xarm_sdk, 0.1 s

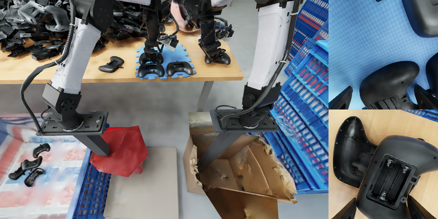R 377 -259 27, 12 -38 -92, -96 -29 0, 71. L 392 16 24, -1 -11 -99, -93 37 -3, 88. Camera -249 -3 418, 59 -2 -81, -2 -100 1
right.set_servo_cartesian([376.9, -258.7, 26.8, -179.9, -23.2, -73.2])
right.set_gripper_position(660)
left.set_servo_cartesian([391.8, 16.4, 24.0, -178.0, -5.7, -111.8])
left.set_gripper_position(818)

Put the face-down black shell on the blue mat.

right.set_servo_cartesian([380.6, -255.0, 33.8, -178.4, -22.2, -73.7])
right.set_gripper_position(612)
left.set_servo_cartesian([396.1, 21.8, 54.3, -175.8, -6.6, -111.2])
left.set_gripper_position(821)
